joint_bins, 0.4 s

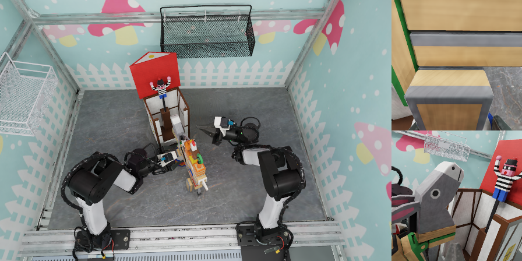R joints 12 106 45 80 -66 4, 357 -68 231, 18 97 13, 95 -21 23, 0. L joints -30 110 28 71 33 30, 315 17 84, 44 -88 -17, -85 -35 -39, 61. Camera -105 -27 986, 51 -3 -86, -3 -100 2

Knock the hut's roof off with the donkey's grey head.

109 119 112 130 115 137 0 150 97 100 118 150 133 168
